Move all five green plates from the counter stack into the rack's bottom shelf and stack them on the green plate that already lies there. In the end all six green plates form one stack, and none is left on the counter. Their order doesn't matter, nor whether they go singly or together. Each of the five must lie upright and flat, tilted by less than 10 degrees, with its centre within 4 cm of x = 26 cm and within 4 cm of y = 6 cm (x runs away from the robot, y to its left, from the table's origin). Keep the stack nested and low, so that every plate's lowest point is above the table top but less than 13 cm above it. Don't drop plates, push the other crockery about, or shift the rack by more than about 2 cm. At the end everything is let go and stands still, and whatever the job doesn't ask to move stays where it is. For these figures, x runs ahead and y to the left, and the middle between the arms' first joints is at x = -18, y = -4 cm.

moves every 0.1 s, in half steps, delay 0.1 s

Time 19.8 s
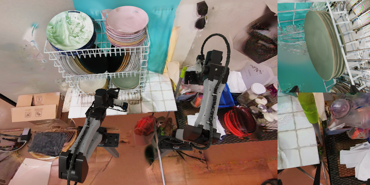C561 R579662363503588547600499494094 L473702365541547578476588459057

L502506496
L502504496
L502506496
L501504498
L501504498
L501504498
L501504498
L501504498
L501504498
L501504498
L501504498
L501504498
hold
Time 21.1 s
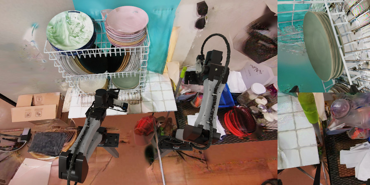C561 R579662363503588547600499494094 L473703364541548578476588459057

done
